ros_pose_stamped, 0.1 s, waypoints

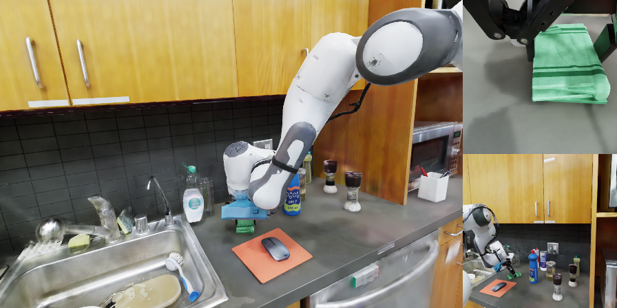R 666 251 17, 38 -22 -90, -51 -86 -1, 62. Camera -21 575 441, 90 -38 -21, -40 -91 -8
pose: {position: {x: 0.6661, y: 0.2508, z: 0.0168}, orientation: {x: 0.939, y: -0.261, z: 0.219, w: 0.056}}
gripper: {position: 0.0619}

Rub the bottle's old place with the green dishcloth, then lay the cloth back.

pose: {position: {x: 0.6649, y: 0.2134, z: 0.0170}, orientation: {x: 0.940, y: -0.264, z: 0.205, w: 0.059}}
gripper: {position: 0.0216}
